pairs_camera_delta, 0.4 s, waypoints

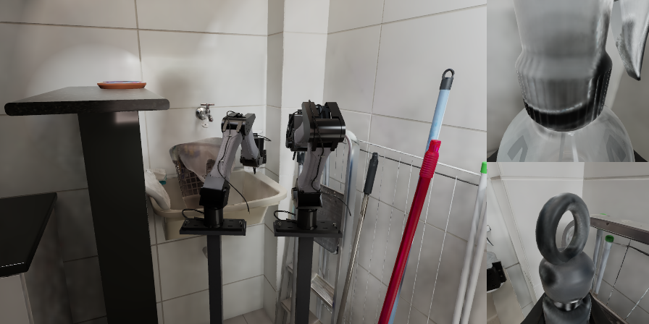R 241 -99 1310, 31 -15 94, 95 8 -30, 31. L 43 -33 1608, -9 -12 99, 100 0 9, 76. Camera 476, 0 -97 -26

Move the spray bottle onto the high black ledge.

R: rotation rx=+0.0 ry=+0.0 rz=+0.0 grip=-31 | L: position x=+1 y=-13 z=-2 rotation rx=+2.6 ry=+0.3 rz=-1.2 grip=-41
